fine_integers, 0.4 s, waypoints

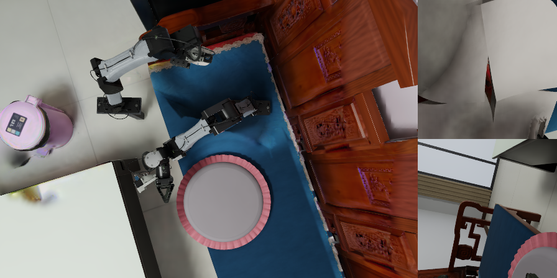R -401 45 215, -99 -10 -9, 6 27 -96, 54. L 164 -41 285, 26 -24 -94, -92 22 -31, 62. Camera -205 -127 1319, 4 0 -100, 2 -100 0
-40065,4549,21518,-10052,-14614,10441,5370,16419,-4076,28466,-18426,24058,-5398,6212

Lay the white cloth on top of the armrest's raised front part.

-40076,4542,21521,-10048,-14612,10437,5430,22979,-1120,32338,-14832,25001,-6426,5780
